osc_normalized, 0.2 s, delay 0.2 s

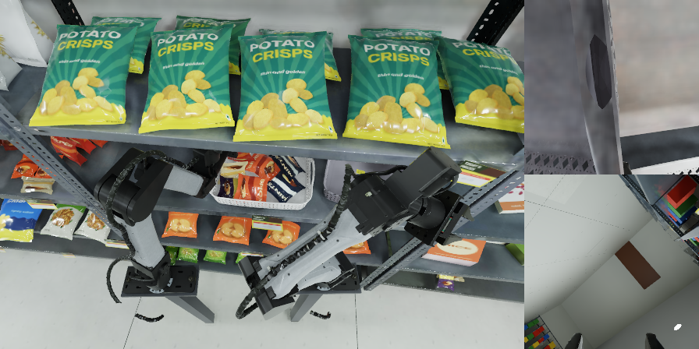R 10 -438 358, -11 -87 -47, 64 -43 63, 39. L 435 38 170, 95 -28 -13, -28 -96 2, 3. Camera -197 -61 865, 55 0 -84, -1 -100 -1

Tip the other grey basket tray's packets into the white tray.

[0.000, 0.000, 0.000, 0.000, 0.000, 0.000, 0.15, -0.099, 0.125, -0.060, 0.101, 0.091, -0.070, 1.00]
